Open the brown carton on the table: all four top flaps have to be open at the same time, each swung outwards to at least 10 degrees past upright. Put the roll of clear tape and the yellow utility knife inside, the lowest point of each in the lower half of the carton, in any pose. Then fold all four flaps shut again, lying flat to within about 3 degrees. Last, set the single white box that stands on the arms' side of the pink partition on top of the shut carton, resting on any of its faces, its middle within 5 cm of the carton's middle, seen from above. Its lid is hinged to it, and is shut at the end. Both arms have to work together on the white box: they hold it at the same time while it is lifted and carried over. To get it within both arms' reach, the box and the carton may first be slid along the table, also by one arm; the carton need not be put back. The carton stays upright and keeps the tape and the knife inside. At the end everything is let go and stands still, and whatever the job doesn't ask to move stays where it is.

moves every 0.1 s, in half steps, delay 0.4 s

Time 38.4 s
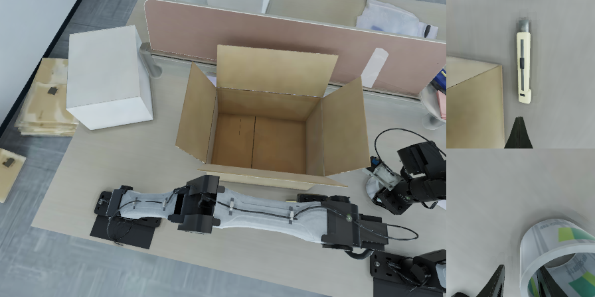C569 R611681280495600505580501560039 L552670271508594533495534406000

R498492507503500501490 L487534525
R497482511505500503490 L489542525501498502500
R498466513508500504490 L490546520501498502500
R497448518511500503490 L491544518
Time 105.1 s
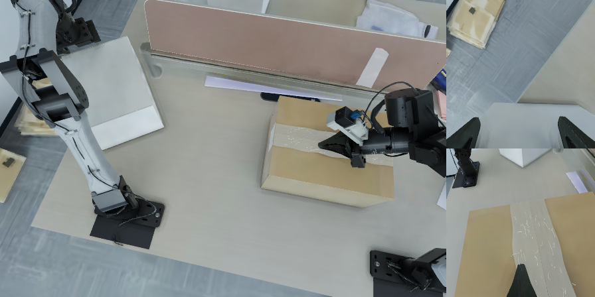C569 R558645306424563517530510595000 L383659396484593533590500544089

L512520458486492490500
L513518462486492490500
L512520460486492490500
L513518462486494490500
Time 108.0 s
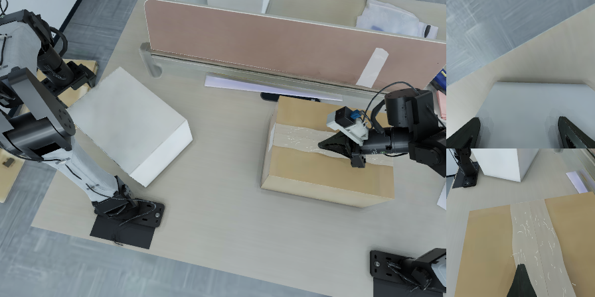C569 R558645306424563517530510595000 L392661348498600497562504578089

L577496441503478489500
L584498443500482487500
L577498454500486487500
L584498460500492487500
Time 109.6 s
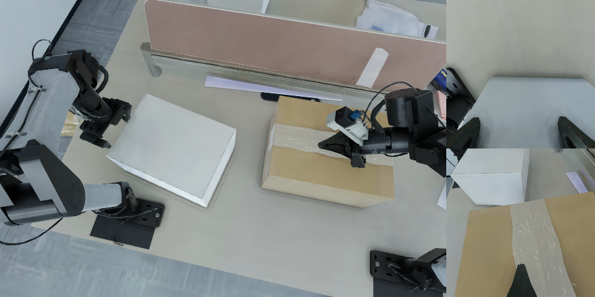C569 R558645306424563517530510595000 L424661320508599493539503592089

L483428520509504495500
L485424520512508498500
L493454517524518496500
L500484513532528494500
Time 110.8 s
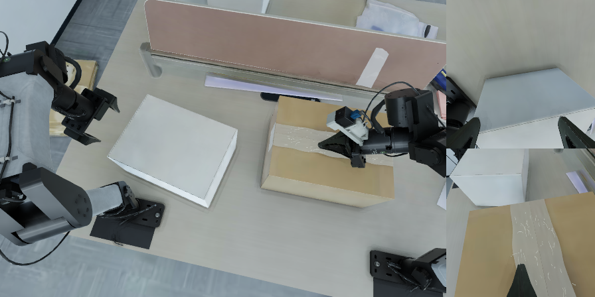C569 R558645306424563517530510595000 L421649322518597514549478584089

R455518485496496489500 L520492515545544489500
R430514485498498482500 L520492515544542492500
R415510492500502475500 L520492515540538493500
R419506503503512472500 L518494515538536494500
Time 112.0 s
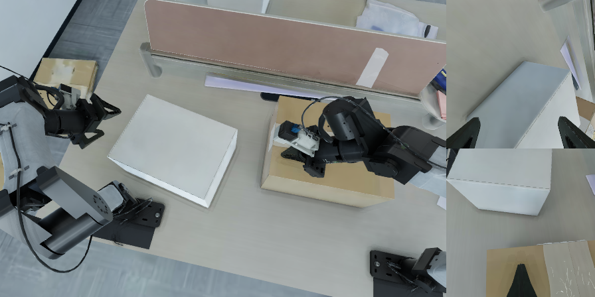C569 R531645299439577518528499596000 L421652326545577544568438539089

R419518510516516472500 L511496522542532494500
R422514513517516475500 L511496522542530494500
R431512514517516480500 L509494520540526495500
R446512516516514484500 L510492518537522496500
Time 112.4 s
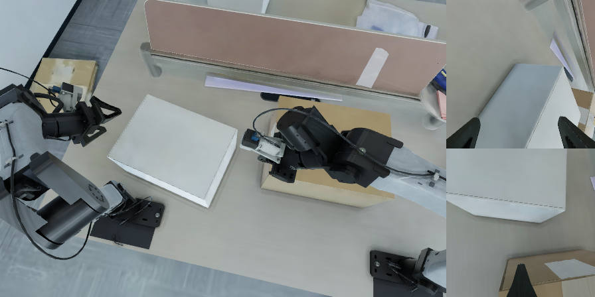C569 R519647297450583523529492595000 L421653328553570548569432524089

R477516518515514495500 L504492524541524497500
R500522519513512502500 L501494529545524496500
R515528514509510501500 L499494530543524496500
R525516505506506500500 L499490530542520499500
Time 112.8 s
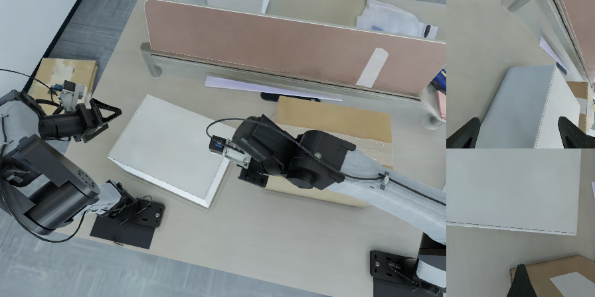C569 R506647296462588529531482593000 L421654330561561551568427506089

R518492505508506506500 L497488528540518501500
R517484507509506508500 L494486527538514500500
R518488509509504508500 L493486530538514500500
R518498509506504504500 L493486530539512502500
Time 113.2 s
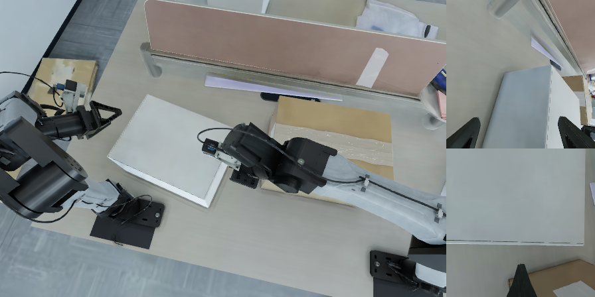C569 R504653298462586533533479592000 L421656332568553551564424492089

R518502509505504503500 L495486525534510501500
R515498506504504501500 L496482520528506501500
R512494504 L495480518524504503500
R509490503 L497478516520502502500
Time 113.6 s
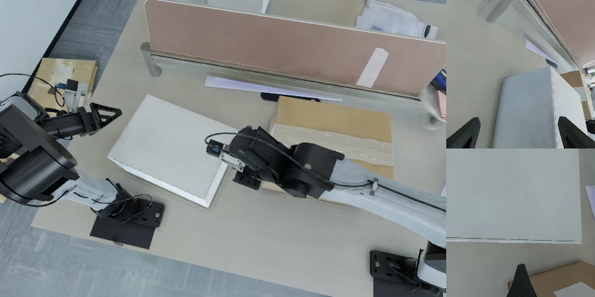C569 R505652298457583536535479591000 L420658335573545551562424479089

R508490504 L498480513517502501500
R508490504 L498482513515502501500
R508490506 L498482513515500501500
R506494504 L497484511511500501500
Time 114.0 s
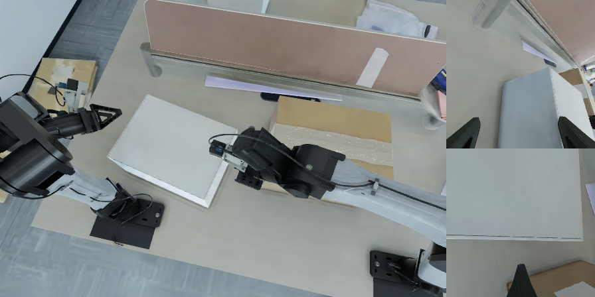C569 R506654298457583536535479591000 L420658336574542552561426473089

R504498505 L500490506509500501500
R501502504 L499494504
hold
hold
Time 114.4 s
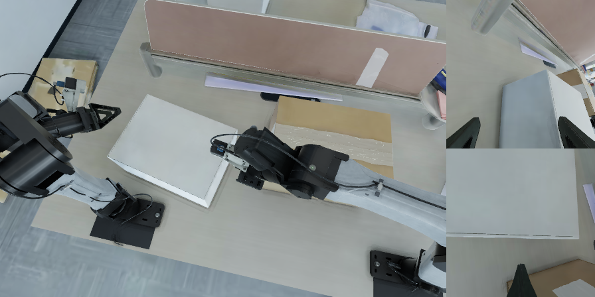C569 R507652298457582537535478591000 L420657337574540553561427470089

hold
hold
hold
hold
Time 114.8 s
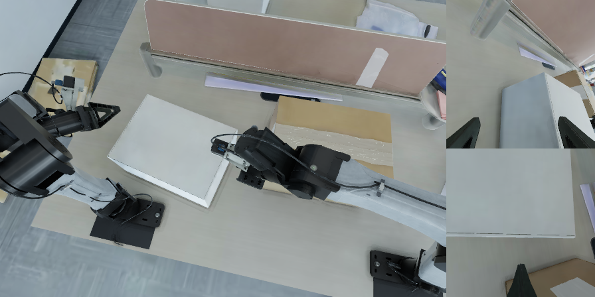C569 R507652299457582538536477590000 L420656337574539555561428468089

R496502493499502496540 L497494497508506512500
R494502487496502495540 L492490496518510523500
R487500481496504493540 L487486498528514535500
R477496482497504497540 L484484497532516540500
R470504478496504495540 L482486495533516542500
R470518474495504491522 L481488494531518543500
R470554485494504489507 L497514490521514531500
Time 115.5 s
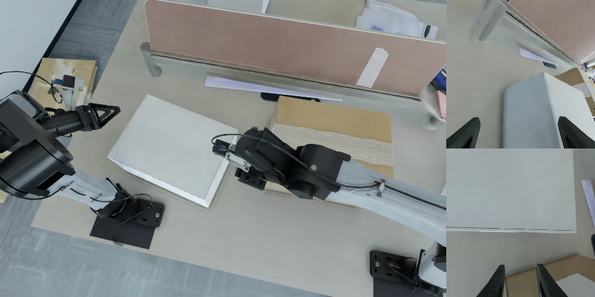C569 R509651298461584538537477590047 L419655338573540555565435461089

R467580494495502491500 L513540487511512520500
R470602499494502489500 L527562481498508507500
R475614500494500487500 L536574475491506497500
R485600494493500485500 L531556479488506496500
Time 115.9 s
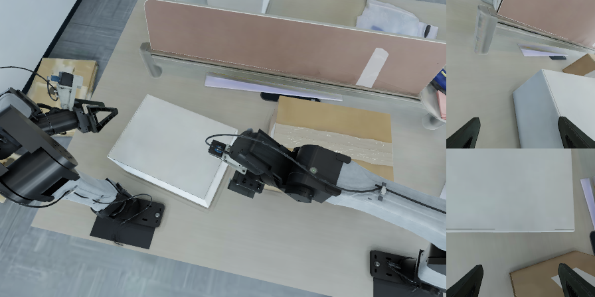C569 R507650295463585537538477590089 L417653338570543557571456446089

R491594490494500487500 L525556481487504494500
R491586490495500491500 L520562483487502492500
R492572490495498491500 L520554483484502490500
R489562491495498491500 L522542482487502492500
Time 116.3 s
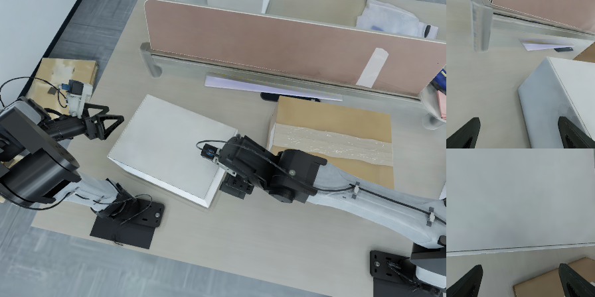C569 R503659297464586537539477589089 L420660336570544557572460443089

R481550494498498494500 L518532486492502496500
R477542495 L520524485493500498500
R479534494498498494500 L522514484493500498500
R473522494497498499500 L528510482491502497500
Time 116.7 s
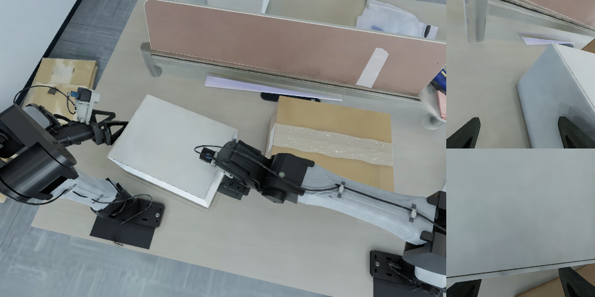C569 R502665297465586537539477589089 L421666335570544556571459443089

R467510494499496503500 L528510482490504495500
R466504492499496504500 L529514480489504493500
R468508492499496504500 L527514481489504493500
R463506491500496506500 L530516477487504492500
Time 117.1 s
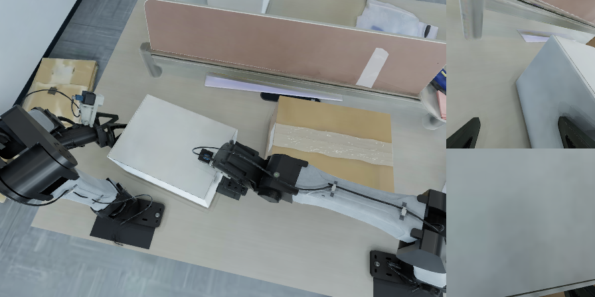C569 R501668298466586537539477589089 L423668334570544556571460442089

R460502492501496508500 L534516476487504492500
R455498492501494510500 L536516475486506490500
R453494492502494512500 L539518472484506489500
R453494492502494512500 L539518472484506489500
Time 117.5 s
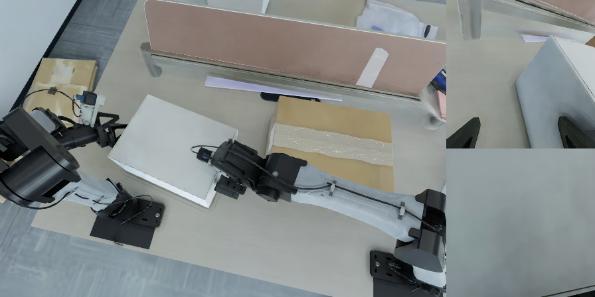C569 R500667298465586537539477589089 L424668334570545556571460442089

R453494492502494512500 L539518472484506489500
R453496492502494512500 L537518473484506489500
R453494492502494512500 L537518473486506488500
R455496492502494512500 L537518473486506488500
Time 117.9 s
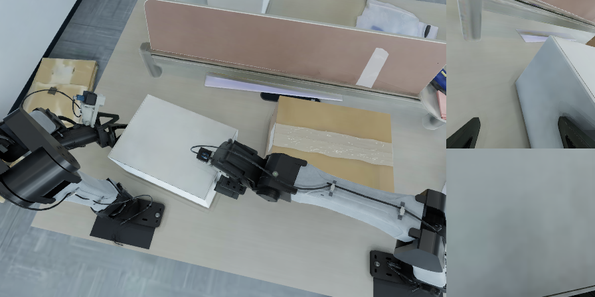C569 R500667298465586537539477589089 L424668334570545556571461442089

R453494492502494512500 L537518473486506488500
R455496492501494510500 L537518473484506489500
R455496492502494512500 L537518473484506489500
R448472494504494518500 L538502481489506485500
R441450498507494521500 L538484488492504482500
R442444498507494521500 L536478488492506482500
R442438498507494521500 L536472488492506482500
R440432497506494523500 L534468489492506484500
R442430496506494523500 L534464489494506483500
R442430496506494523500 L533462491494506483500
R442428496506494523500 L533462491495506485500
R442436496506494523500 L531472492495506485500
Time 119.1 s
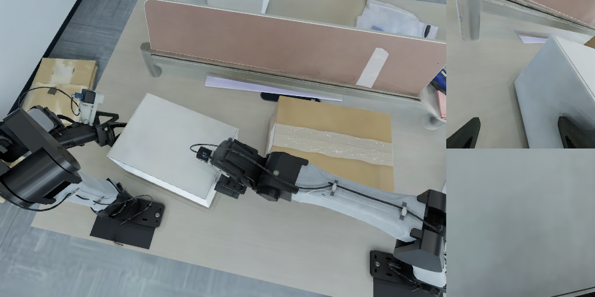C569 R500666298466586537539477589089 L424665334571544555570458443089

R442450498506494523500 L530480490496506487500
R444460495505494522500 L532490489496506487500
R444462495505494522500 L534492489496506487500
R444460495505494522500 L534494489495506485500
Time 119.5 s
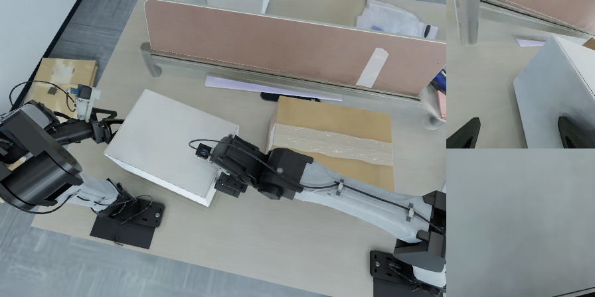C569 R500660298465586538540477589089 L424660334572544554569457443089

R444462495505494522500 L534494489495504485500
R444462495505494522500 L534494489495504485500
R444462495505494522500 L534494487493504485500
R447444498507494521500 L536476488492506484500
